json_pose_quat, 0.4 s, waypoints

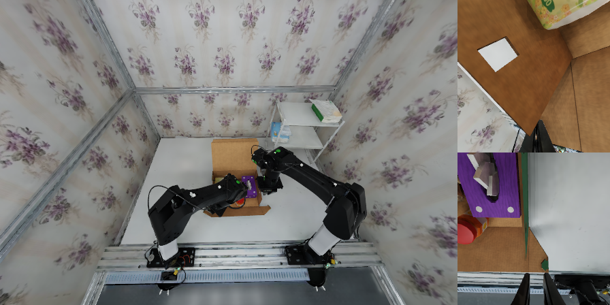R 236 -129 139, -11 -2 -99, 3 -100 1, 15. L 185 154 85, 6 56 -83, -54 -68 -50, 3. Camera -56 59 788, 64 -1 -77, -2 -100 1
{"right": {"position": [0.236, -0.129, 0.139], "rotation": [0.007, 0.998, 0.016, -0.058], "gripper": 0.015}, "left": {"position": [0.185, 0.154, 0.085], "rotation": [0.290, -0.915, 0.276, 0.054], "gripper": 0.003}}

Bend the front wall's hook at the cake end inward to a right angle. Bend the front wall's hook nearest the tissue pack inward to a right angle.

{"right": {"position": [0.234, -0.130, 0.139], "rotation": [0.004, 0.997, 0.004, -0.073], "gripper": 0.016}, "left": {"position": [0.187, 0.157, 0.088], "rotation": [0.300, -0.912, 0.277, 0.047], "gripper": 0.000}}
